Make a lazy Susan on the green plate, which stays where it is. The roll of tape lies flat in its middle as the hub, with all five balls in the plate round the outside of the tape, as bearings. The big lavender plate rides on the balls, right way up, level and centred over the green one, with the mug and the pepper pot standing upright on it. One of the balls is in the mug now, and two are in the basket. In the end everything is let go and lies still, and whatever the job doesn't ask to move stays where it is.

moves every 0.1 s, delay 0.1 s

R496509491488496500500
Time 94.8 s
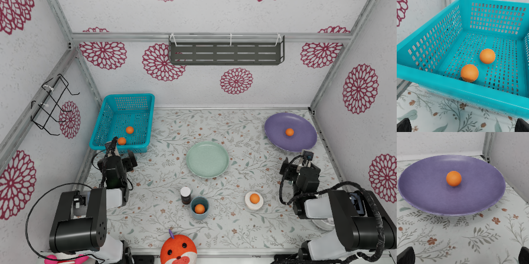C551 R604700371529529591596495471092 L414696377467533589594500535092

R491517482476492500500
R483509474473488499500
R478502471473486499500
R472502465472485499500
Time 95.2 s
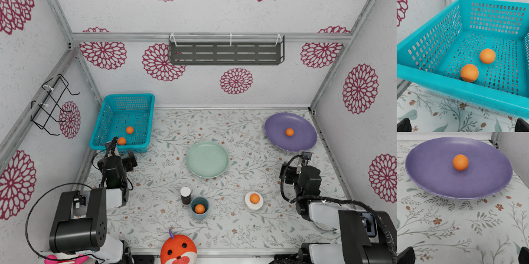C551 R601699365521544587598491481092 L414696377467533589594500535092

R467507458470484499500
R460509451468481499500
R458508445467480498500
R455504442467479498500
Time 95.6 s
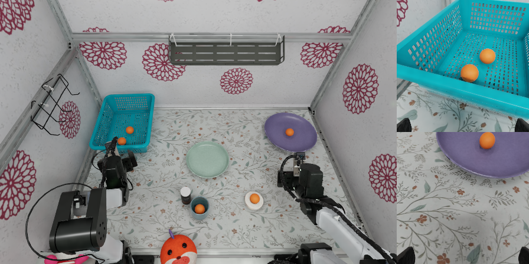C551 R589698354507564576599488501092 L414696377467533589594500535092

R452501440466478498500
R450499440467477498500
R450497441468478498500
R450501447470478499500
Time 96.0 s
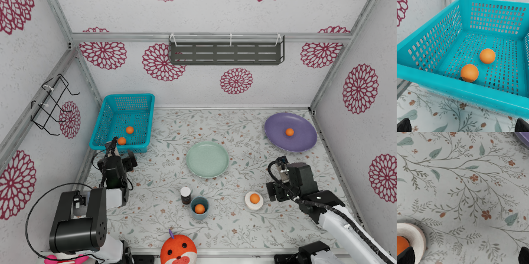C551 R571695340491582556594489531092 L414696377467533589594500535092

R451504454472478500500
R467515469478484499500
R482522481484489499500
R494517490490495499500
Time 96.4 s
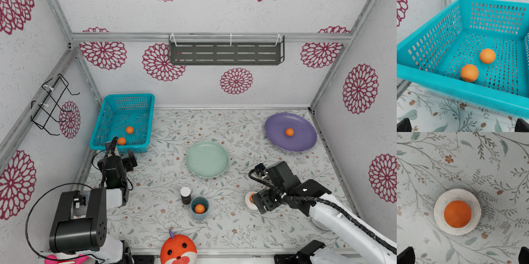C551 R559699330484593533586497551092 L414696377467533589594500535092

R497509494494497500500
R498504495497498500500
R499502496
R500502496
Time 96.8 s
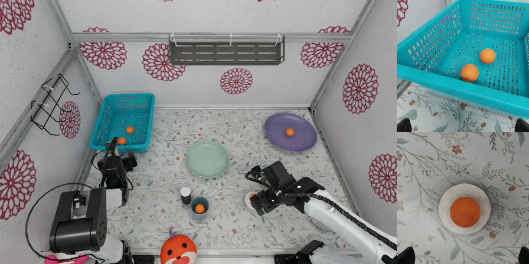C551 R558701330483594530585499552092 L414696377467533589594500535092

R500502496
R500502496
R501502497
R501502497
R501502497
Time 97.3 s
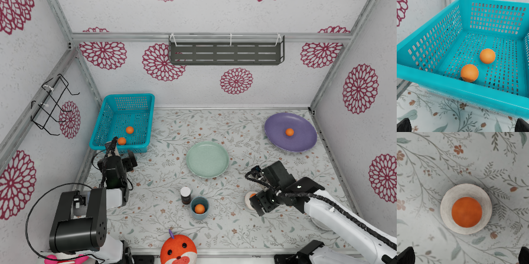C551 R558701330483594529585499553092 L414696377467533589594500535092

R501502497
R501502498
R501502498
hold
hold
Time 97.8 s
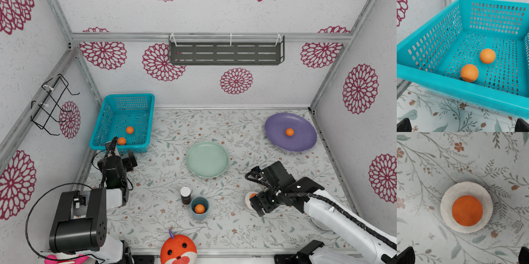C551 R558701329483595528585499553092 L414696377467533589594500535092

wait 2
R494506510503500502500
R489512519506500504500
R486523523506500504500
R485528526506500504500
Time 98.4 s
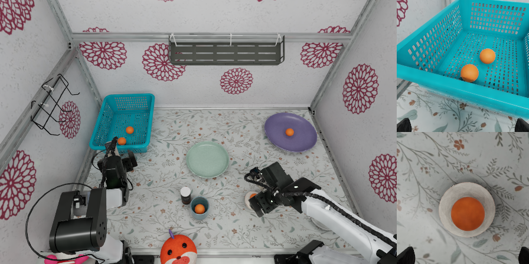C551 R558707330484595527585499553092 L414696377467533589594500535092

R486526523505500504500
R487523521505501503500
R490517516504501503500
R493516511502501501500
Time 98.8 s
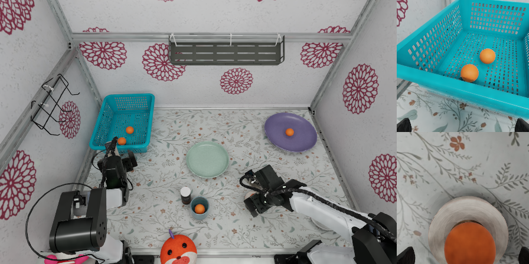C551 R556717333484595526585499553092 L414696377467533589594500535092

R496509508
R496503507503501502500
R496498508504501502500
R497497507503501502500
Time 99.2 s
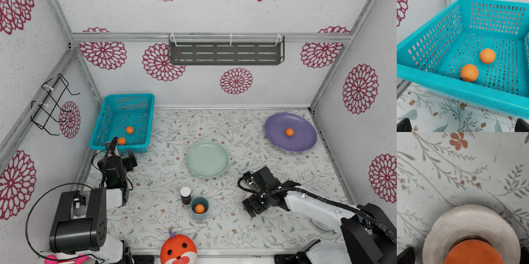C551 R555720334484595525584499554092 L414696377467533589594500535092

R497496507503501502500
R497496506503501502500
R498497506503501502473
R499497504502501501473
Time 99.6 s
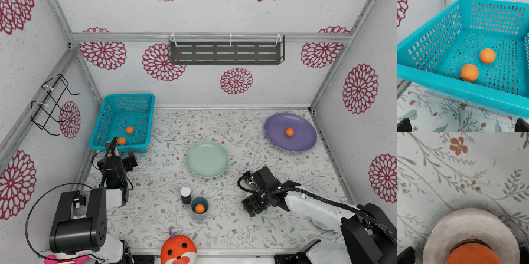C551 R555720335483595527584499554080 L414696377467533589594500535092

R500498503501501501485
R500498502501501500493
R500498502501501500493
R499498501501501500493
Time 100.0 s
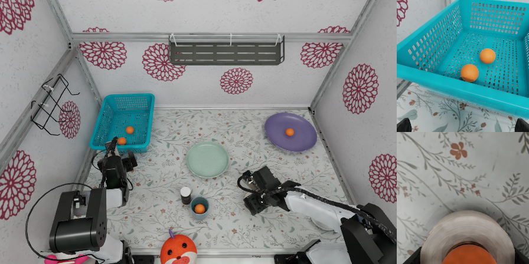C551 R555720335483595527585500553073 L414696377467533589594500535092

R500498501
R500498501
R504490493497500498490
R509482486493500496490
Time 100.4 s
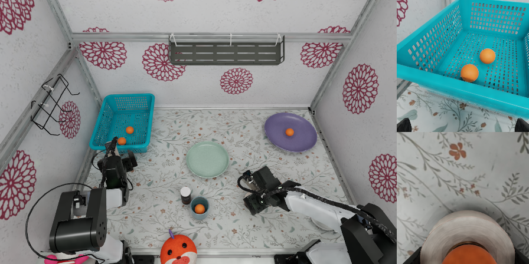C551 R555719335483595527585500553073 L414696377467533589594500535092

R505462491494500496490
R499443500497499498490
R477443525501498500490
R460452543502497501490
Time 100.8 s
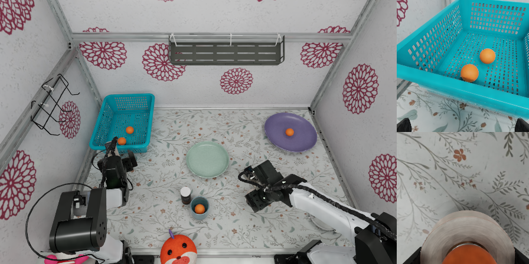C551 R553704337483595528585500553073 L414696377467533589594500535092

R449475552499496499490
R445491553497496498490
R447497551496496497490
R448496551496497497490
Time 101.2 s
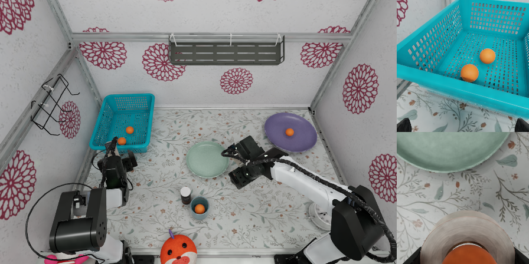C551 R535698355482595526582500557073 L414696377467533589594500535092

R450495549497497497490
R453496546497497497490
R456500543498497498490
R457504543499497499490
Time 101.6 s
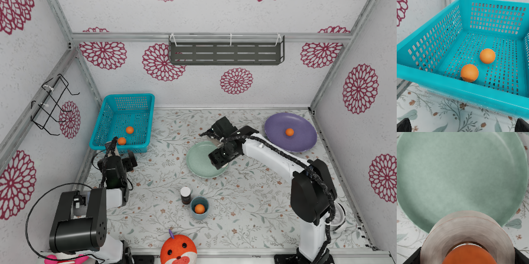C551 R517696374480594527581500559073 L414696377467533589594500535092

R469515531499497499490
R479525519498497498490
R492523504497498497490
R495513500498498498490
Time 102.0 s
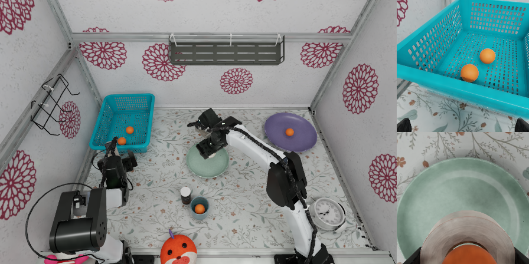C551 R509702383480594526580500560073 L414696377467533589594500535092

R496503500
R497499500
R497499501
R497499501
R497499501
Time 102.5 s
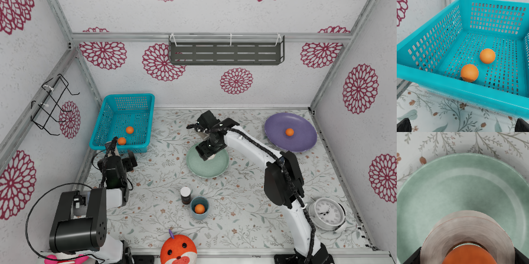C551 R509702383480594526580500560073 L414696377467533589594500535092

R498501500
R500504499
R501505498
R501504499
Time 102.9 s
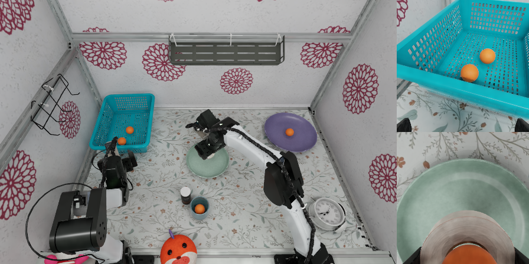C551 R508702383480594526579500561073 L414696377467533589594500535092

hold
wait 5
R498507503502500502490
R495514507504500503490
R497525504503500503490
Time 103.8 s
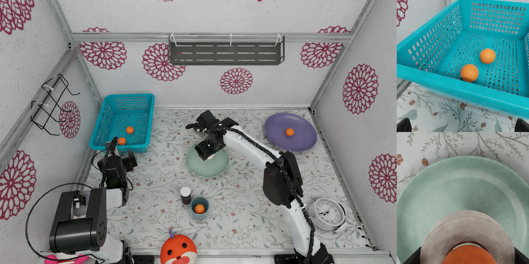C551 R508704384480594527579500561073 L414696377467533589594500535092

R500533500
R501530498501500501490
R501523499
R499516500502500501490
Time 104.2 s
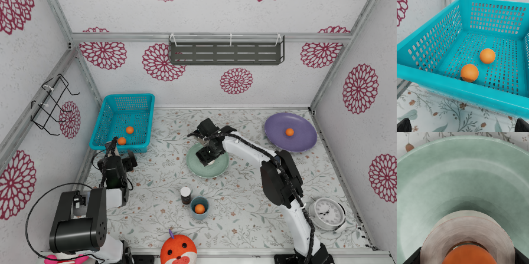C551 R509714383481595525579500561073 L414696377467533589594500535092

R501517498501500500490
R501512498
R501510498
R502508498
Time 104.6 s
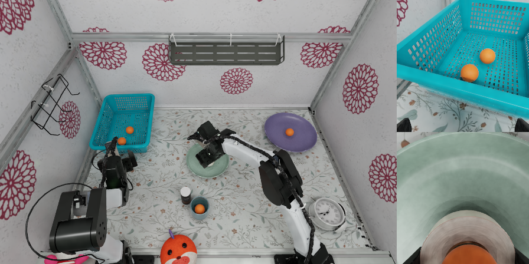C551 R508716383480594526579500562073 L414696377467533589594500535092

R502508498
R503508497
R502506498
R501502499500500500514
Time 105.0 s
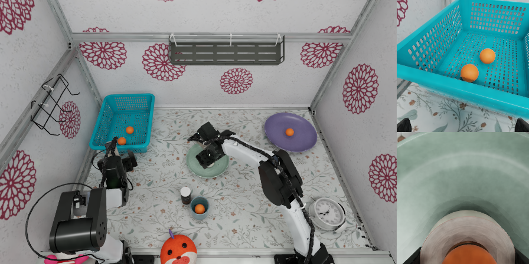C551 R509718382480595525579500562073 L414696377467533589594500535092

R500499500500500500514
R500500500500500500511
hold
hold
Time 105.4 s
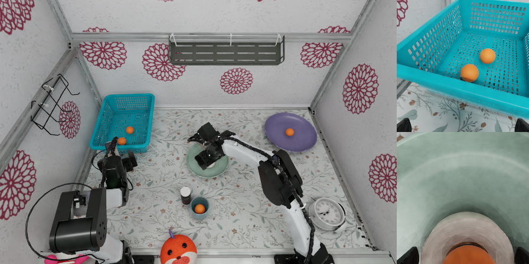C551 R509718382480594526579500562086 L414696377467533589594500535092

hold
R501479500
R500458501
R499458502
R499467502
R504497496
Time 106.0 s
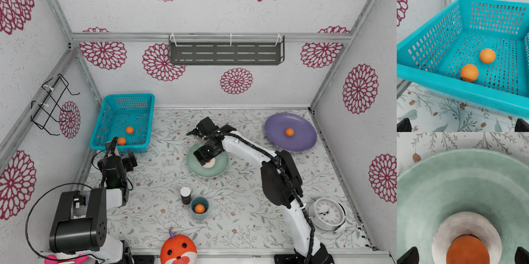C551 R507709384479594527579500562086 L414696377467533589594500535092

R505514494
R504513496
R502506499
R499497503
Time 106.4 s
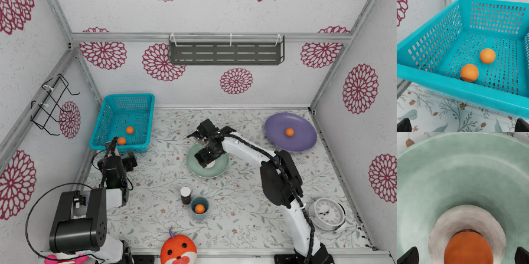C551 R509714382482595524579500562086 L414696377467533589594500535092

R498495504
R499496503
R499496502
R499496502
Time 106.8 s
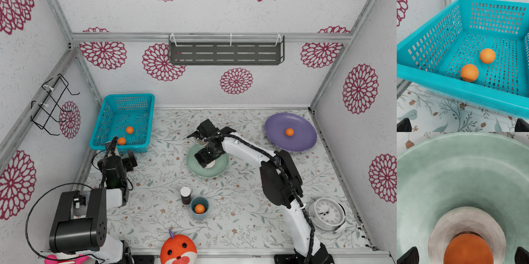C551 R509714382481595525579500562086 L414696377467533589594500535092

R499496501
R499497501
R499497501
R499497501
R499497501
R499497501
R499497501
R499497501
R499497501
R499497501501500501460
R499497501501500501460
R499497501501500501465
R500498500500500500486
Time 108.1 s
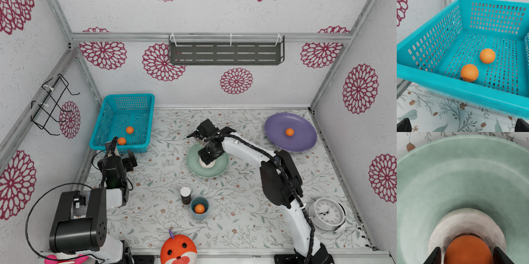C551 R508714382480595525579500562040 L414696377467533589594500535092

R500498499500500500492
R500498499500500500495
R500498500500500500495
R501498500500500500495
R500498500500500500505 L503505493489502498470
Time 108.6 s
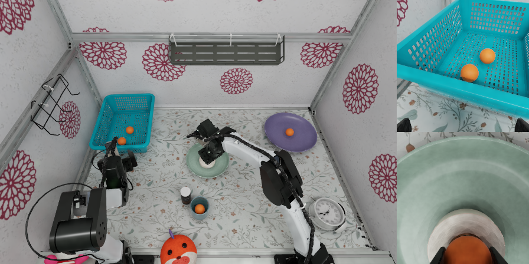C551 R508714383481595526579499562038 L414696377467533588594500535092

R500498499 L505510486478504496470
R500498499 L505497490475506495484
R501498500 L504481497476507494500
R504489495498501498500 L500481504474508494500
